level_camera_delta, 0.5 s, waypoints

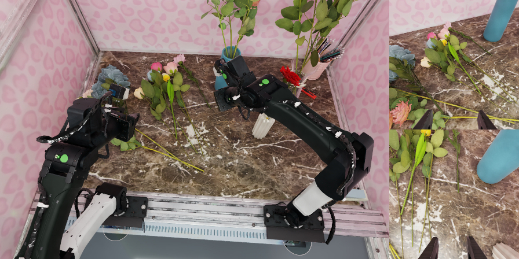R 94 652 455, -24 82 52, 91 0 41, 32. L -195 594 356, 29 56 77, 93 3 -38, 49. Camera 871, 0 89 46, 100 0 0

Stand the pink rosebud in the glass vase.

R405566569497507498494 L412498494477503505493
